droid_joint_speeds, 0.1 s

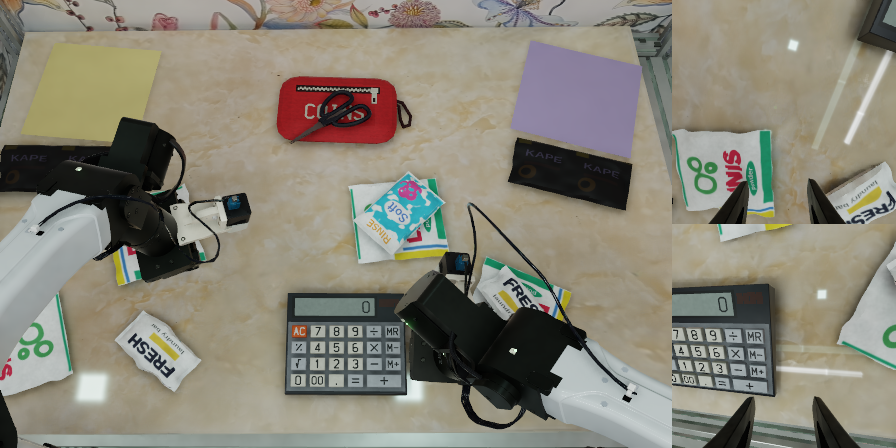R joints 51 73 45 -45 6 52, 179 -116 91, 28 17 -95, -1 -98 -18, 42. L joints -14 94 66 -52 7 58, 312 208 99, 15 -17 -97, -95 -31 -10, 40. Camera -8 1 864, 42 1 -91, 0 -100 -1

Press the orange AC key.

[-0.27, 0.04, 0.08, -0.23, -0.05, 0.38, 0.53, -0.37, -0.30, -0.38, 0.38, 0.09, -0.69, 0.66]
